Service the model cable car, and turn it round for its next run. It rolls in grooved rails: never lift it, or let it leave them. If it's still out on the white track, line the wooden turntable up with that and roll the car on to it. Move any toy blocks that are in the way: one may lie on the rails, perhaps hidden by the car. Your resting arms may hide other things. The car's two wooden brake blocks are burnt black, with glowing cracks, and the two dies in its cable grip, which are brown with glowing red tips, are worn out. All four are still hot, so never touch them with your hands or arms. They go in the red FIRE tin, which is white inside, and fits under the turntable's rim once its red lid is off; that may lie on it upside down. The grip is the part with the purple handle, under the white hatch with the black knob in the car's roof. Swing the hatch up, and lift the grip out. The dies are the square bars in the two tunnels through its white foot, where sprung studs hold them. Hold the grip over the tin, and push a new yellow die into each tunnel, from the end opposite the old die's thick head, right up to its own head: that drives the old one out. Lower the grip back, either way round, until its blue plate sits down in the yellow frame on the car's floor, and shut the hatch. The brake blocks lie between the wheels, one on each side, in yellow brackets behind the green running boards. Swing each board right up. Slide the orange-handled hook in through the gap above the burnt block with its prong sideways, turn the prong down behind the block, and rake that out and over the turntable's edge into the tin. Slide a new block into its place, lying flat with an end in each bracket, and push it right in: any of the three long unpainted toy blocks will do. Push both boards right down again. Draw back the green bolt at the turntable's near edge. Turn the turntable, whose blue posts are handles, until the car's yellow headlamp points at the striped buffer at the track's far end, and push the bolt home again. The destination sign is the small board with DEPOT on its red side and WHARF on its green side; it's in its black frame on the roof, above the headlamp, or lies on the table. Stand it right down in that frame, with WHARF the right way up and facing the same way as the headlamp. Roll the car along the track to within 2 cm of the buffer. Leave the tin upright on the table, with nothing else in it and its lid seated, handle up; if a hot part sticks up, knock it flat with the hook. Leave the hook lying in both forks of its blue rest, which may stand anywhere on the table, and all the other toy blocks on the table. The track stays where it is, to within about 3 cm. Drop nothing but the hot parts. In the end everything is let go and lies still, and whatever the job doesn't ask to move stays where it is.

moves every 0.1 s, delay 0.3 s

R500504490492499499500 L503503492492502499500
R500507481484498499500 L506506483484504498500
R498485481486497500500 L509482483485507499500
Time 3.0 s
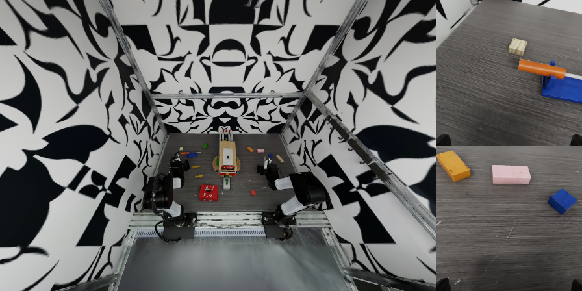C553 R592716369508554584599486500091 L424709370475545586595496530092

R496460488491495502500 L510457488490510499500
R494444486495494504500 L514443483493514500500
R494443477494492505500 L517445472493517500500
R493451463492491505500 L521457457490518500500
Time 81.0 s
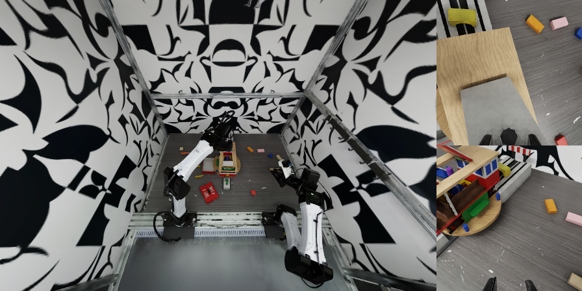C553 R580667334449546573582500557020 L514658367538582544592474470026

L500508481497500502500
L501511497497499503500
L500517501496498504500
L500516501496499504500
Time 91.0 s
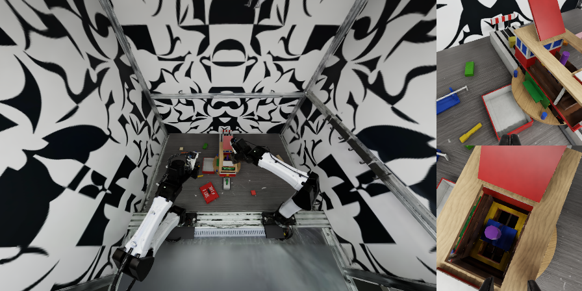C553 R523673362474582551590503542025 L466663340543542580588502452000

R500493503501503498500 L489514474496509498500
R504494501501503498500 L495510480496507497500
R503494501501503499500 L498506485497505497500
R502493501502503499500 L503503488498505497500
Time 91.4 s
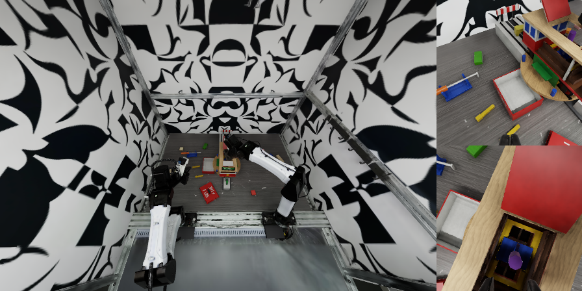C553 R516672366475583549591503540025 L454666333543544579587503450000

R502493502502502499500 L506501491498505497500
R501494502 L509500493499505497500
R501496502 L508500494499505497500
L507500494499504497500
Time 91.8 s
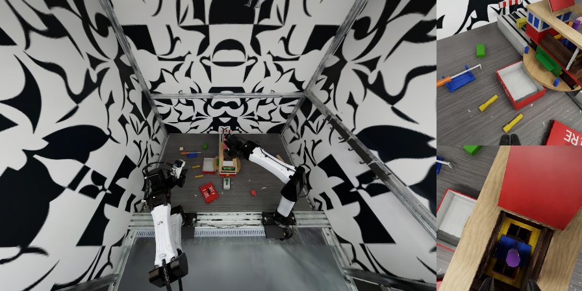C553 R516672365477584549592502539025 L450668331543545578587503450000

L507500495498503497500
L505500496498502497500
L504500497
L503499498
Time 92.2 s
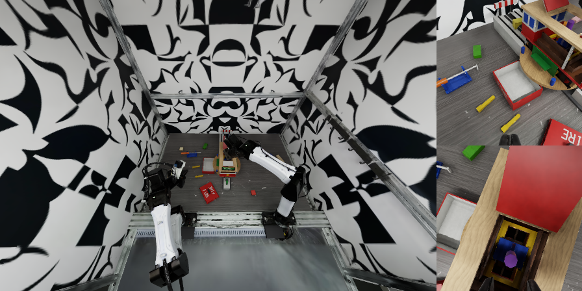C553 R517670366478583551592501538025 L451668330546545577585502448000

L502499499
hold
hold
hold
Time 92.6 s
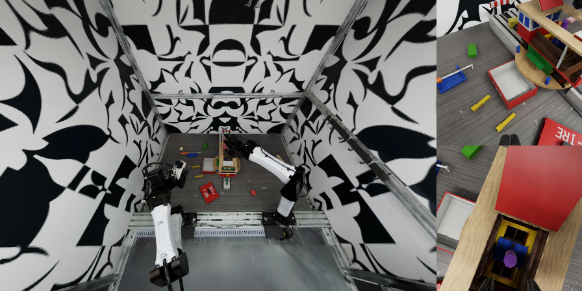C553 R517671366478583551592501538025 L452668329548545576585500447000

hold
R497502506501500502500
R495504513502499503500
R494511516502499503500
R493517516502499502500
R496522512
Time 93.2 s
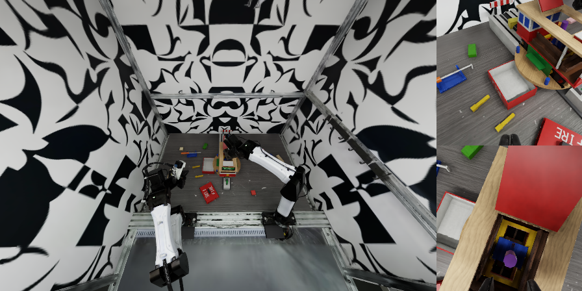C553 R517671366478583551592501538025 L452668329548545576585499447000

R499527507
R501527503499499500500
R502523502
R500516501499499501500
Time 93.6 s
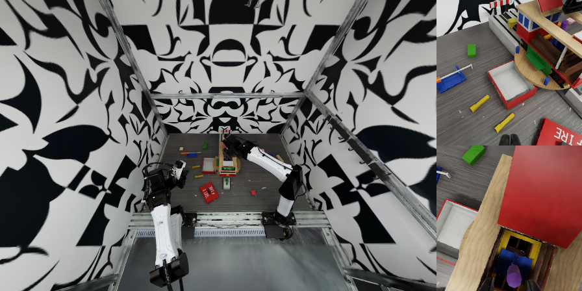C553 R515675369477582552592502538025 L452668329548545576585499447000

R499514499499498500500
R499509499
R500509499
R501509499
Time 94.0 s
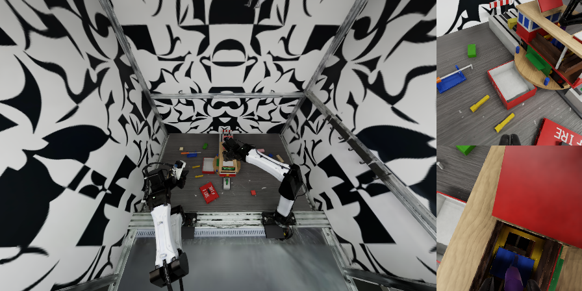C553 R515681369478583551592501538025 L452668329548545576585499447000

R501508500
R501507500
R501507500
R500506499
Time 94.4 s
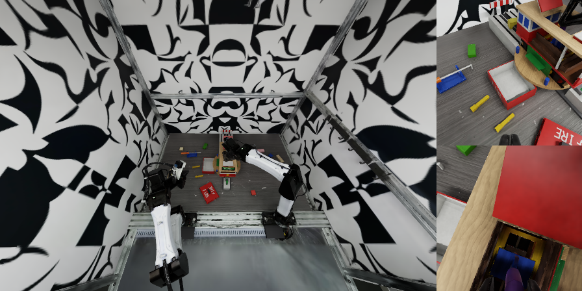C553 R515681369478583551592501538025 L452668329548545576585499447000

R500503500
hold
hold
hold
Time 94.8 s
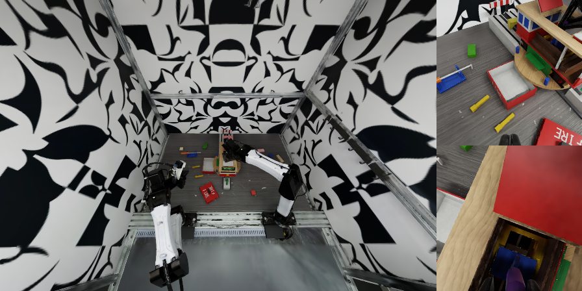C553 R515683368477584550592501540025 L452668329548545576585499447000

hold
hold
hold
R501500499500501500475
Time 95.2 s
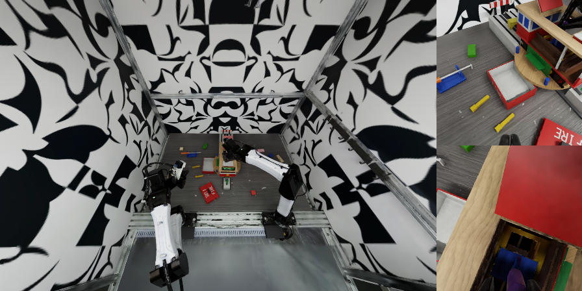C553 R515683369477583550592501540025 L452668329548545576585499447000

R501500499500501500475
R501500499500500500486
R501500499500500500486
R501500499500500500486
hold
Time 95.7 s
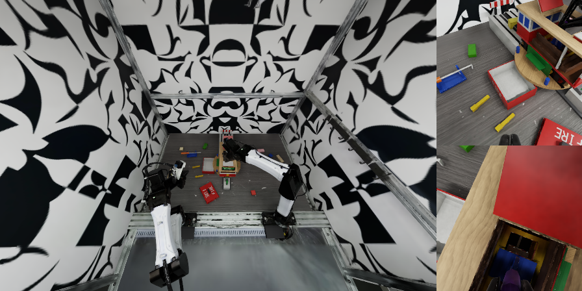C553 R515683369477583550592501540015 L452668329548545576585499447000

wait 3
R501498499
R501496499
R501496499
R501496499
R501496499
R501496499
R501496499
R500496499
R501496499
R500496499
R500496500
R500496500
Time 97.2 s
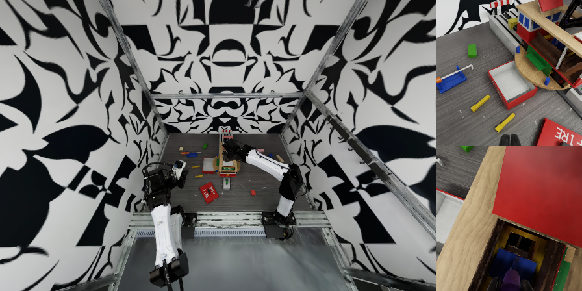C553 R515683369477583550592501540015 L452668329547545576585499447000

R500497501
R499497501
R499497501
R499497502
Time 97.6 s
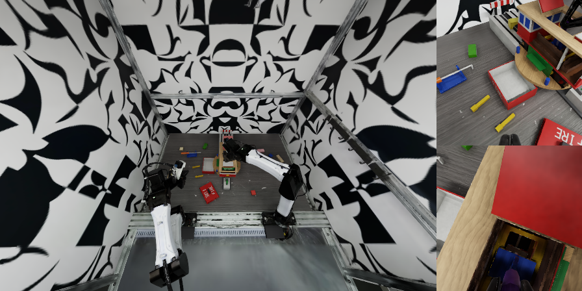C553 R515683368477584549592501540015 L452668329547545576585499447000

R500498502
R499498502
R499499502
R499498502
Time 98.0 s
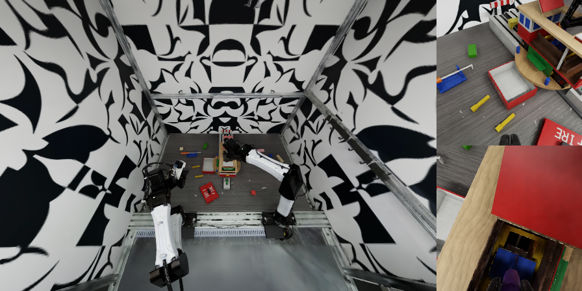C553 R515682368477584549592501540015 L452667329547545576585499447000

R499499502
R499499502
R499499502
R500497501
R501495499
R502492502
R503489505
R503487507
R502488508
R502492507
R500496505499501500490
R500502503
R499506502
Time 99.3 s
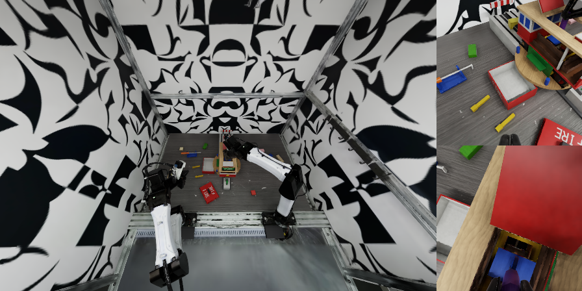C553 R516677370476583551592502539014 L452667329547545576585499447000

R500510502
R499510502
R499510503
R499509503
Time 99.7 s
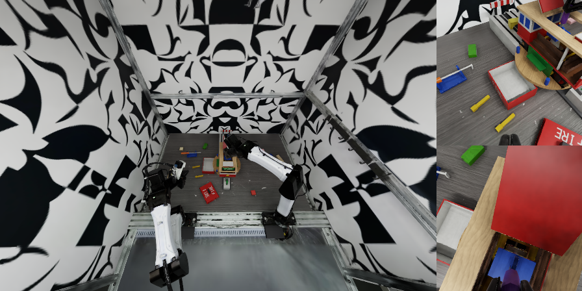C553 R516674370476582552592502539014 L452667329547545576585499447000

R499508502
R499505502
R500502501
hold
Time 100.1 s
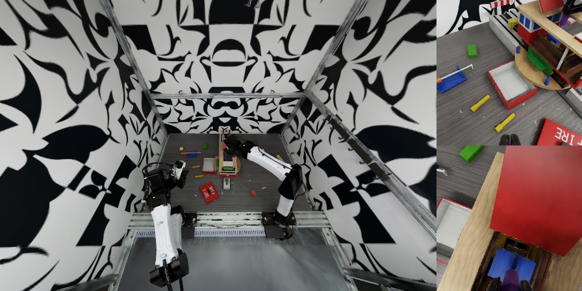C553 R516676370477583551592502539014 L452667329547545576585499447000

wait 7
R495499497501499500490
R492499495501498500490
R493499496
R495499497
R496499498
R497499499
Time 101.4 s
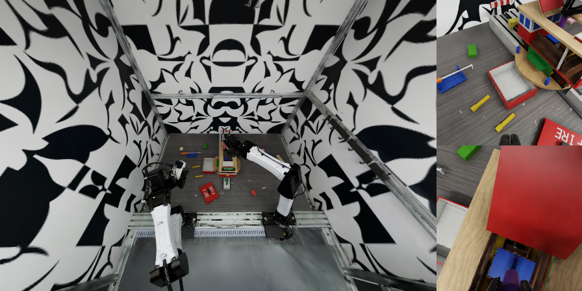C553 R516677371477583550592502539014 L452667329547545576585499447000

R497499499
R497499499
R497499499
hold
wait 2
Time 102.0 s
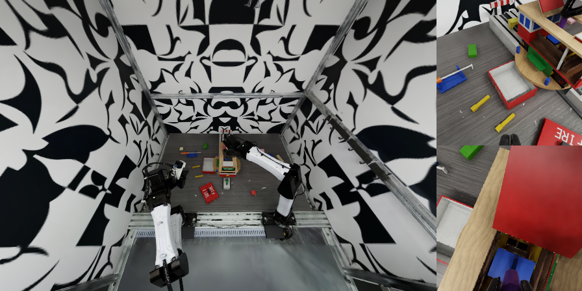C553 R515677370477583550592502540014 L452667329547545576585499447000

hold
hold
R503500503
R506500505
R505500504
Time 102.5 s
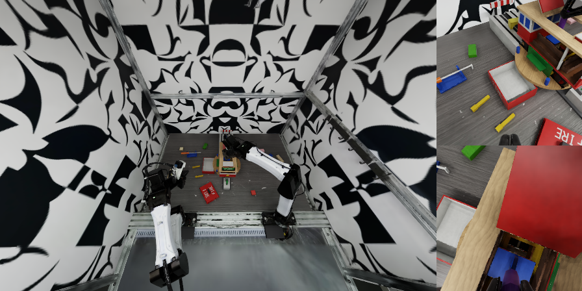C553 R514677370477583551592501540014 L452667329547545576585499447000

R504500503
R504500502
R504501502
R504501502
R504501502
R503501501
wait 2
